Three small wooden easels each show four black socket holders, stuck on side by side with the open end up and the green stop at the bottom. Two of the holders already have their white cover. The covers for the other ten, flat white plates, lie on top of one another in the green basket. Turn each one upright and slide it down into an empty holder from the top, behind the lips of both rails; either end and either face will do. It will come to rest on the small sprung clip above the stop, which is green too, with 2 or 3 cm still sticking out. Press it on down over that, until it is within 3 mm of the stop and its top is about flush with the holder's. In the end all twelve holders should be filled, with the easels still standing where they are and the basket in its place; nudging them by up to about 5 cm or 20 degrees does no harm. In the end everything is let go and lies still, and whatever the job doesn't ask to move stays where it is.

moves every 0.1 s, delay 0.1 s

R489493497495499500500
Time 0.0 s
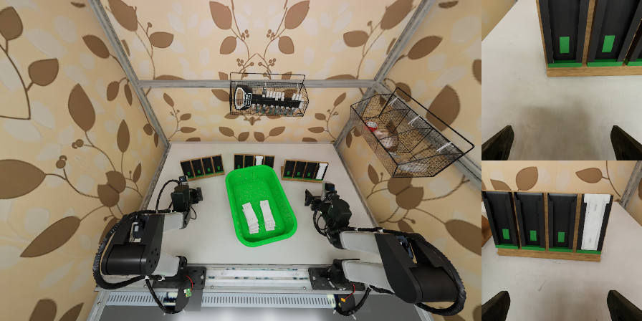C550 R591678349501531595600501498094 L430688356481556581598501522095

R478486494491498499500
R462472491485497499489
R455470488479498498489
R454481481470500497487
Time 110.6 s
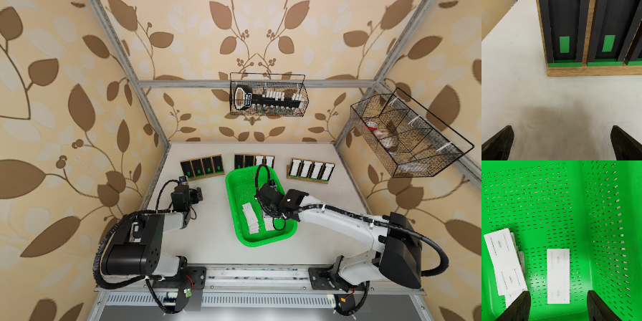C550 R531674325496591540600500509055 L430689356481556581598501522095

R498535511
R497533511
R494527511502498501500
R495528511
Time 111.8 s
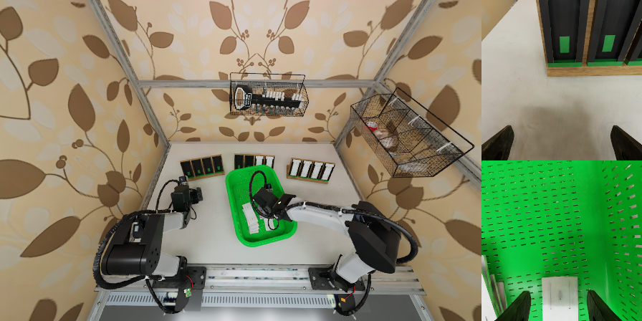C550 R530691330496591541600501508055 L430689356481556581598501522095

R502518500
R502515500
R502513500
R502511500
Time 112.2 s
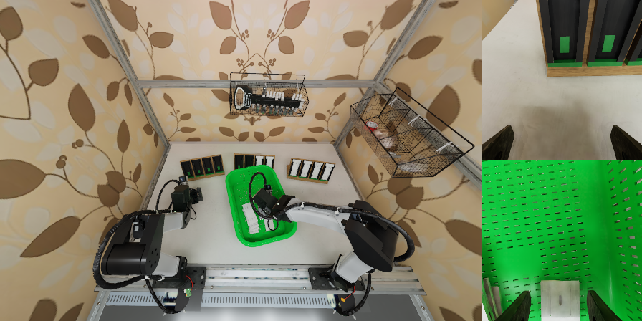C550 R530693331496591541600501508055 L430689356481556581598501522095

R502511499
R503511499
R503511499
R503510499
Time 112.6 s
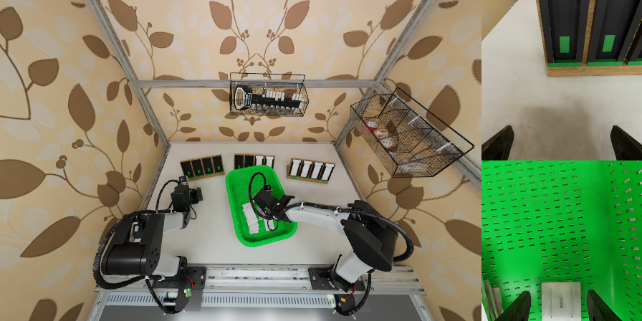C550 R530694331496591541600501508055 L430689356481556581598501522095

R502506500
hold
hold
hold
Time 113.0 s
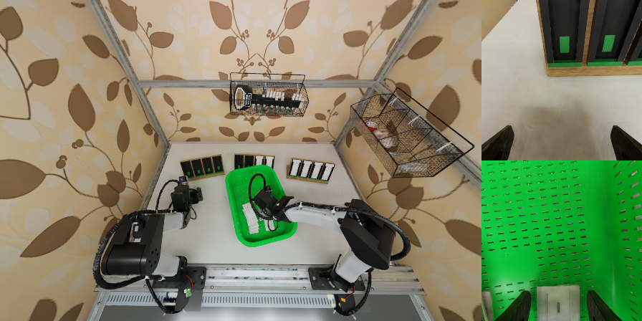C550 R530696331496591541600500509055 L430689356481556581598501522095

hold
hold
R501501499499500500479
R501501499499500500479
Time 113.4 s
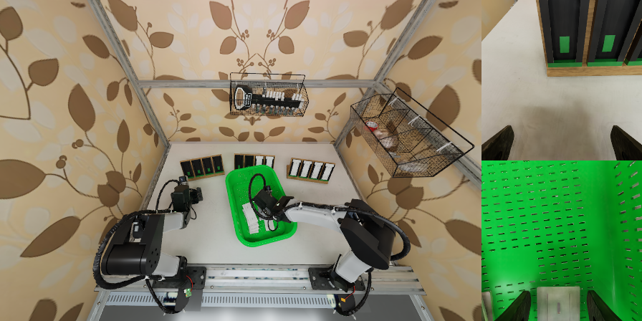C550 R530696331496591541600500509050 L430689356481556581598501522095

R501501499499500500488
hold
R502500499
R501500499
R501487499500500499507
R501474500
R496457509504501499500
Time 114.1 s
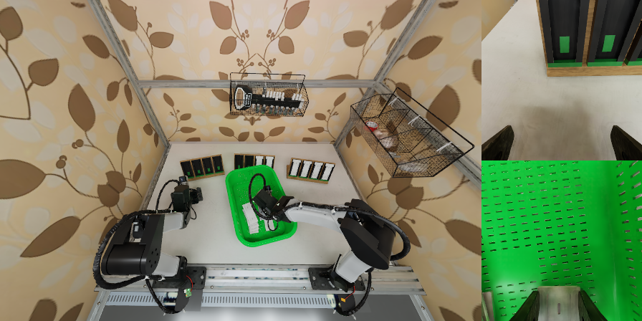C550 R531695331496592540600500509038 L430689356481556581598501522095

R488440521509502501500
R479432539518504503500
R477432549523506502500
R478438554526507500500
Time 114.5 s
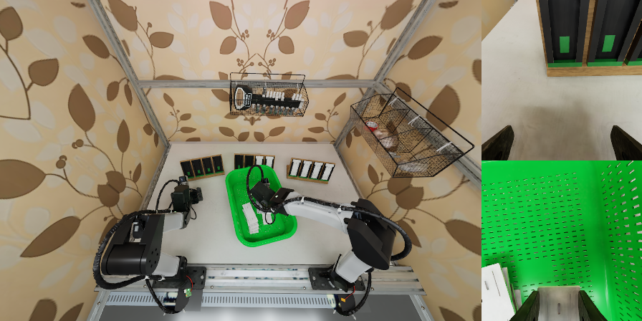C550 R526683337496589545600500508038 L430689356481556581598501522095

R478444555526508498500
R478449556526508497500
R477446557528508498500
R476441558529508499500
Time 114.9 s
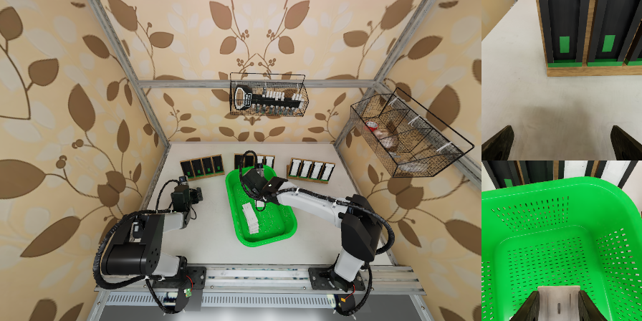C550 R518670353500578563600499502038 L430689356481556581598501522095

R474437559530508500500
R477441552528508501500
R481446543525507501500
R490459528518506501500
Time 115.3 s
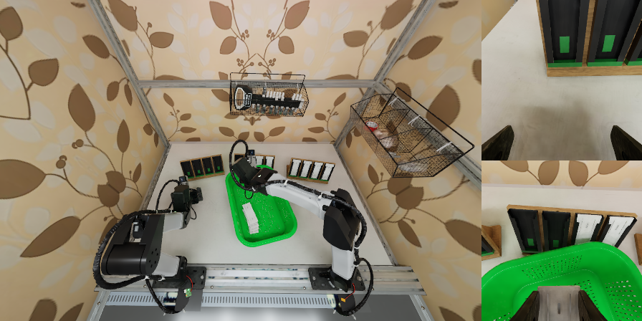C550 R510659368504562578600497497038 L430689356481556581598501522095

R495467517514505502500
R499473510510504503500
R499475508509504503500
R498476507508503504500
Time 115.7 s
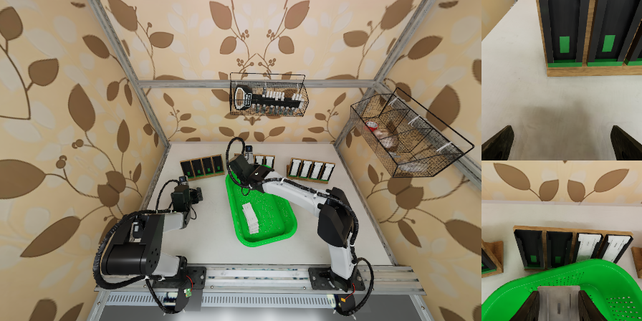C550 R509656372506557582600495496038 L430689356481556581598501522095

R498476507508503504500
R497479506507503504500
R498484504505502503500
R499490502503501502500
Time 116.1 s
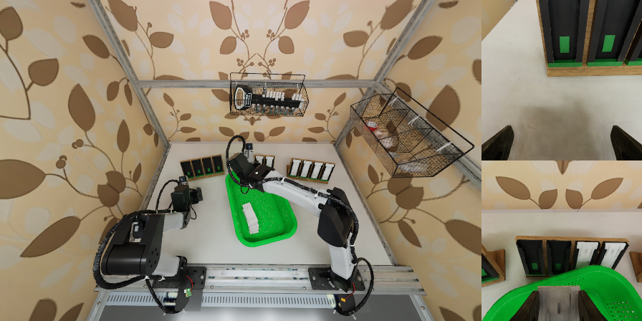C550 R509651374507553585600497493038 L430689356481556581598501522095

R499497500
hold
hold
hold
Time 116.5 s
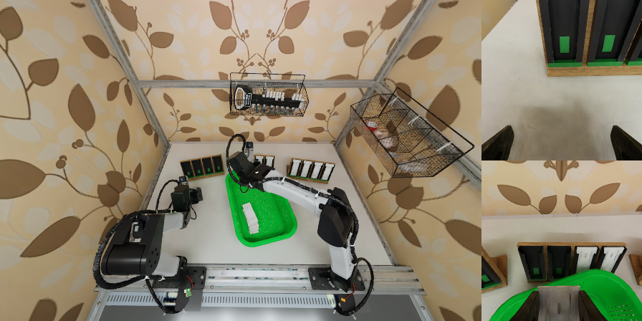C550 R509650374508551586600499492038 L430689356481556581598501522095

R501494508505500500500
R502489517510500499500
R503483527516499499500
R506483535520500498500
R507481539522500497500
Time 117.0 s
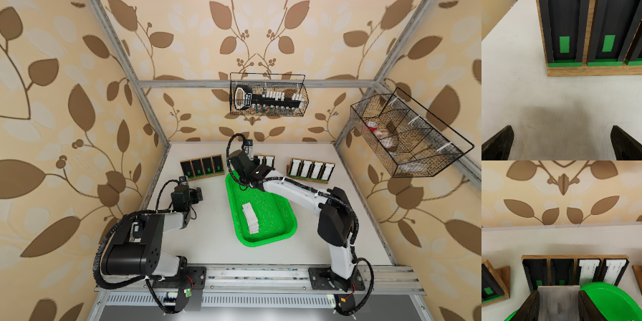C550 R508646379507542590600500493038 L430689356481556581598501522095

R504477540525500498500
R501480540525499498500
R499484539525499497500
R500487536524498497500
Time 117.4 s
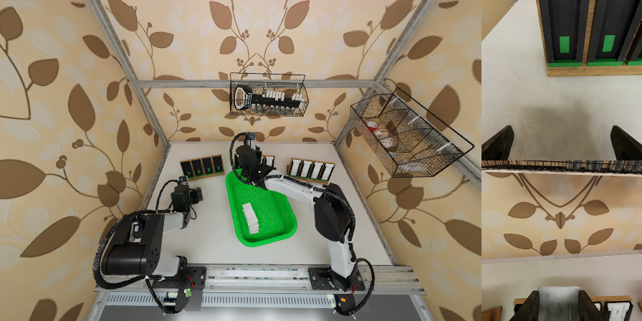C550 R511639391508520598600501491038 L430689356481556581598501522095

R500487532523498497500
R498487523518497498500
R495494514514496499500
R493497508510495500500
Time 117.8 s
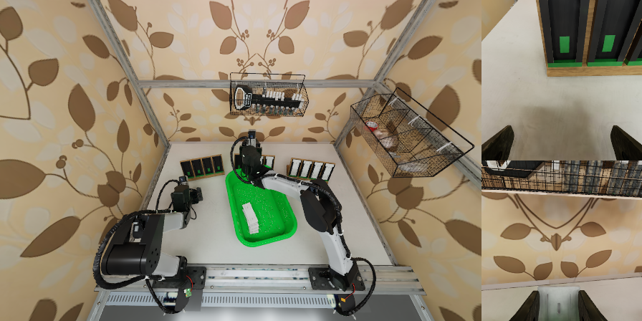C550 R513638401511502599599499489038 L430689356481556581598501522095

R492501506508495501500
R493506506505495500500
R494512505503496499500
R494514504502496499500
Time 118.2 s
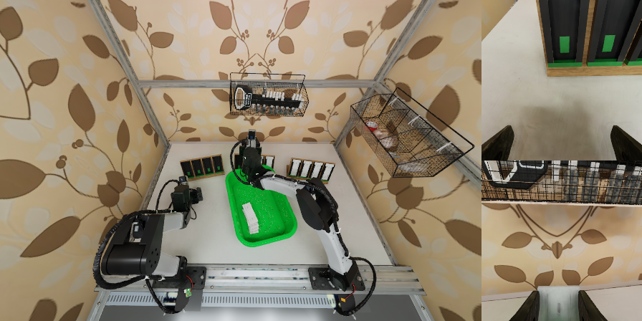C550 R513637402511495599599501489038 L430689356481556581598501522095

R494515504501495499500
R494517503500495499500
R494518503500495498500
R494518503499495498500
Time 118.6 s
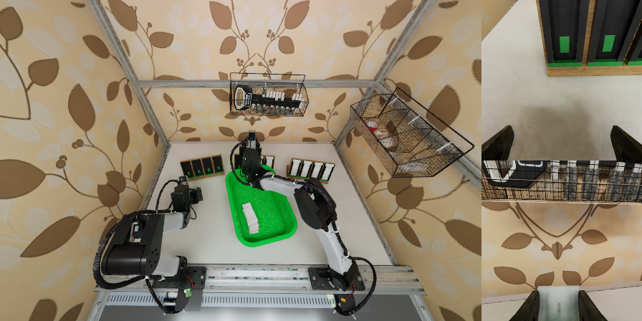C550 R513638403512493599599502489038 L430689356481556581598501522095

R494518502499495497500
R494517502499495497500
R494516502499495497500
R494515502499495497500
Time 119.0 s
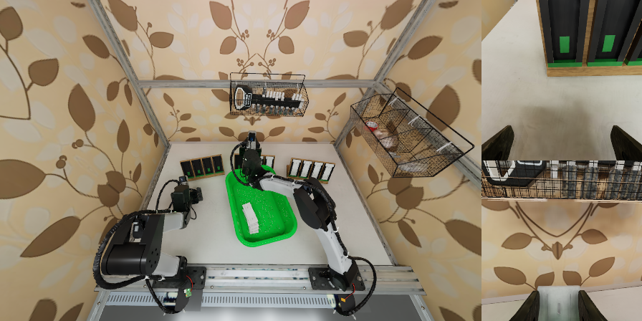C550 R513639403511492599599503489038 L430689356481556581598501522095

R494514502498496498500
R496509502499497498500
R498503501
hold
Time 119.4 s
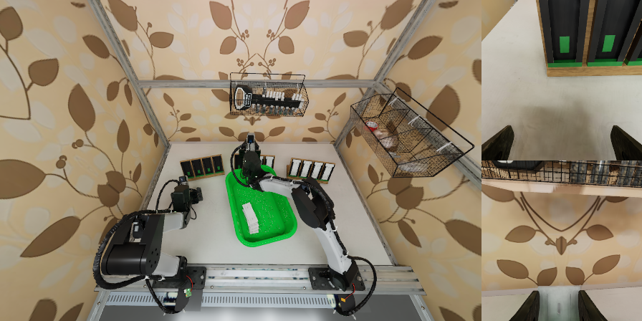C550 R511643403507493600600500493038 L430689356481556581598501522095

hold
R501498499
R501498499
hold
R501498500
R500498500
R500498500
R500498500
R500498500
R501498500
R501498500
R500498500
R500498500
R500498500
R500498500
R500498500
R500502500
R500506501
R500510501
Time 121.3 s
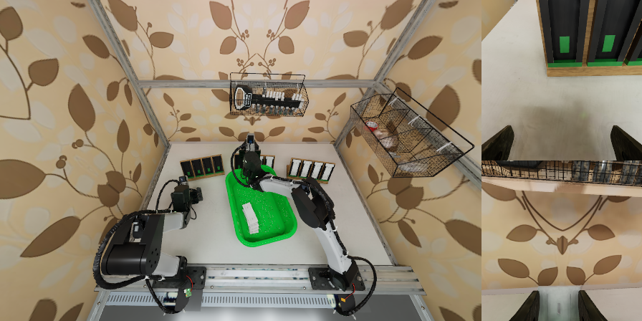C550 R511643403506493600600500494038 L430689356481556581598501522095

R500515502
R500521501
R500525500
R500529495
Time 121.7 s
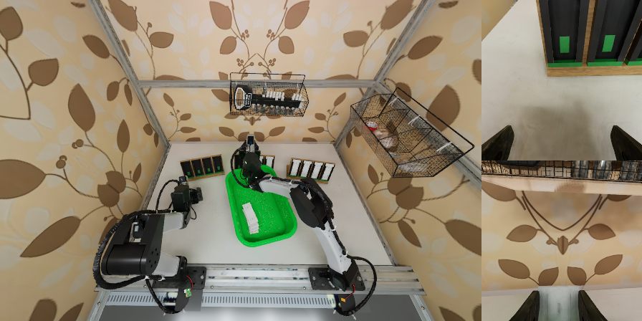C550 R511645403506492599600501494038 L430689356481556581598501522095

R500531491
R500526492
R500526493
R500526493
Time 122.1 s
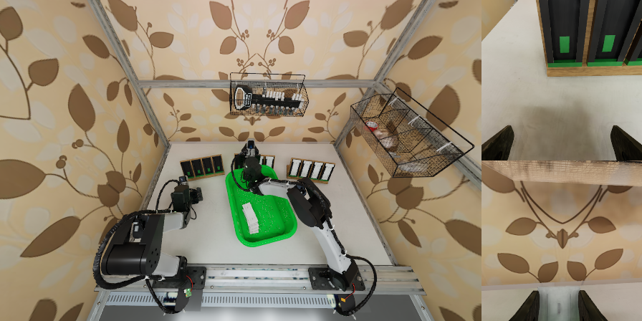C550 R511650402506492599600501494038 L430689356481556581598501522095

R500528492
R499529492497501498500
R500526493497501498500
R500523494498501499500
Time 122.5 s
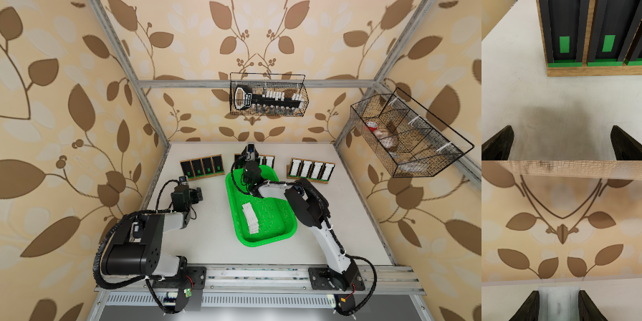C550 R511654401506491599600501494038 L430689356481556581598501522095

R500521493
R500522493
R500523493497501498500
R500520495497501498500
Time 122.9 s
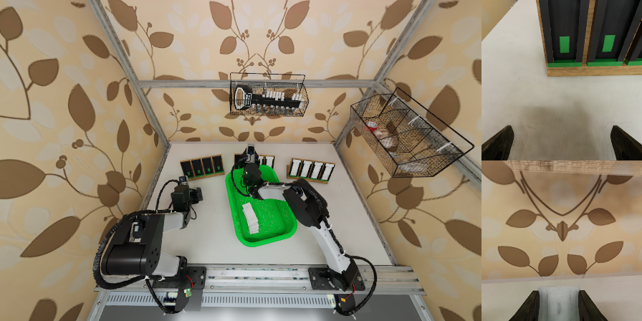C550 R511656400506491599600502494038 L430689356481556581598501522095

R500517496497501498500
R500515496498501499500
R500514496498501499500
R500515496498501499500
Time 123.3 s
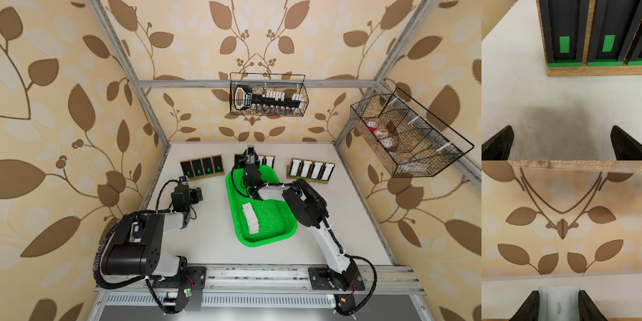C550 R511657399506491599600502494038 L430689356481556581598501522095

R500515496497501498500
R500514497497501498500
R501510498
R501505499
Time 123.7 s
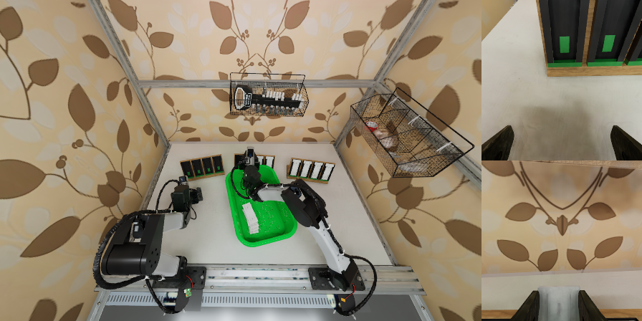C550 R511660399506493600600501494038 L430689356481556581598501522095

R501502500
hold
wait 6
R501501500500501500516
R501501500500500500516
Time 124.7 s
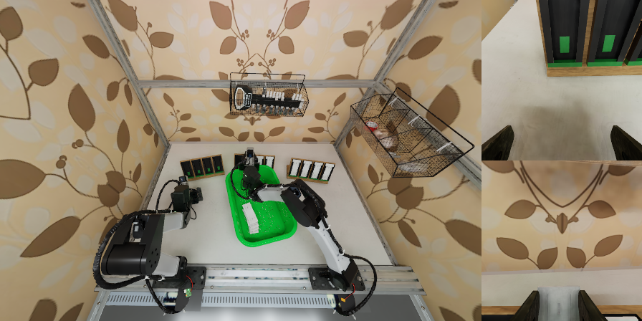C550 R511661398507493600600500493041 L430689356481556581598501522095

R500499501500500500510
R497498501
R497496501
R497495501
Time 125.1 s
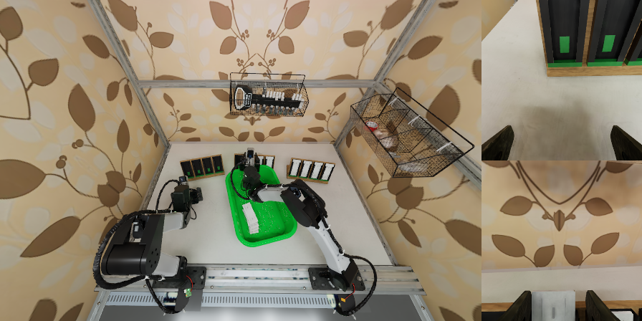C550 R512662398509495599600499491053 L430689356481556581598501522095

R496482503494498501500
R496469505486499502500
R497464505479499502500
R499461503475500503500
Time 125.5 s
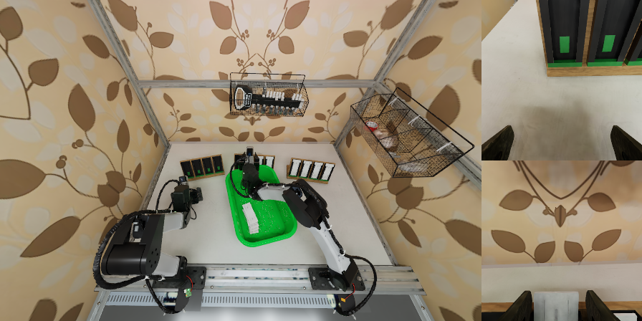C550 R511661399509503600600497492053 L430689356481556581598501522095

R501468500482500503470
R502483497488500502470
R504498495492499500484
R503499497495499501500
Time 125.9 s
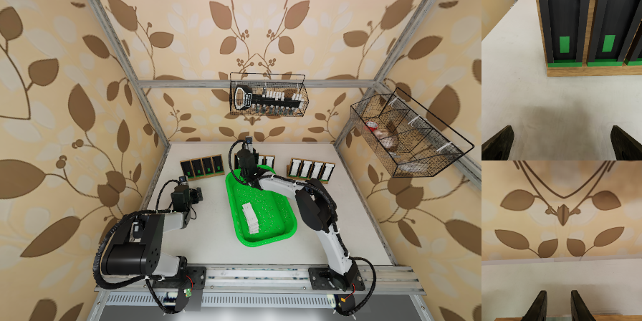C550 R510654400508519598600498492024 L430689356481556581598501522095

R502490498
R502486499501500503500
R502491505498500503500
R503497511494500504500
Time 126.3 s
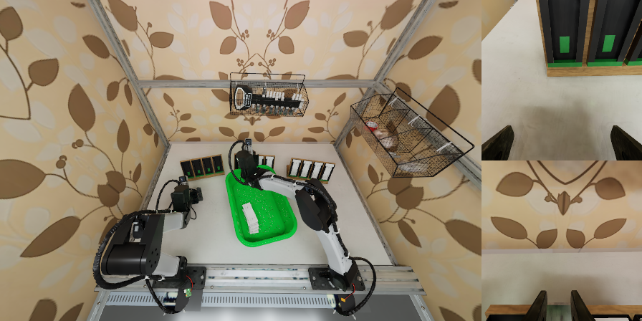C550 R510657399508524597600496493024 L430689356481556581598501522095

R502504510494500504500
R501516505494501502500
R499531497495500500500
R497536494496500499500
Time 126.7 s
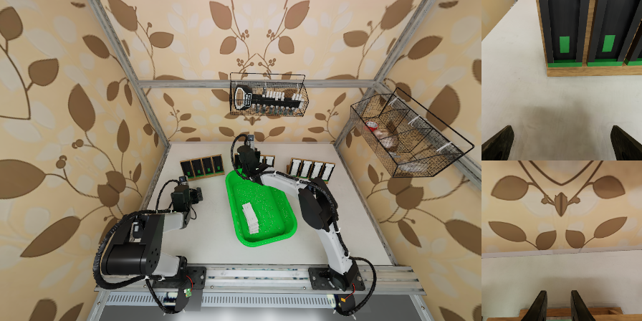C550 R511655402508528596600500492024 L430689356481556581598501522095

R497533495497500498500
R496530495
R494527495
R494530493
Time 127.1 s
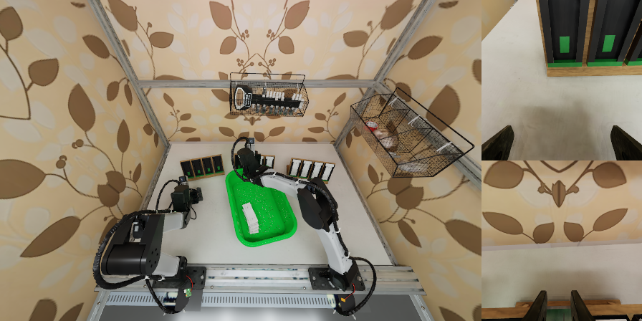C550 R512659401508530595600500491024 L430689356481556581598501522095

R494530493
R495529494
R495527495
R495529494
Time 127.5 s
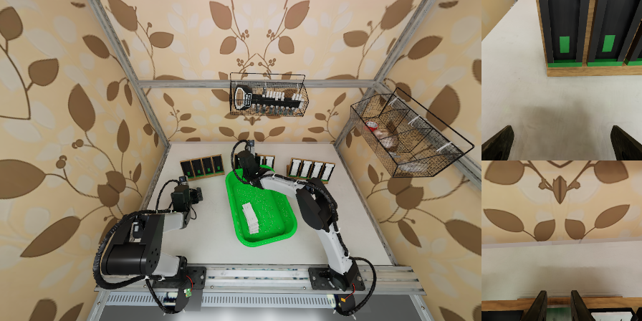C550 R512662399508530595600500492024 L430689356481556581598501522095

R495531493
R495530493
R496528495
R496526496
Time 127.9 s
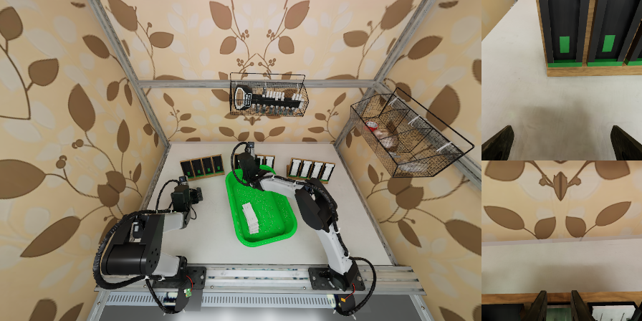C550 R511664398507530595600501492024 L430689356481556581598501522095

R497524497
R497524496
R497524496
R497524497498500497500
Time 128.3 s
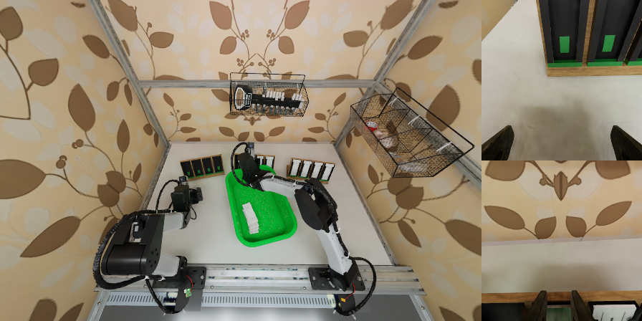C550 R511664398507529595600501492024 L430689356481556581598501522095

R497522497498500497500
R498522496497499497500
R498522496496498496500
R498521496495498496500
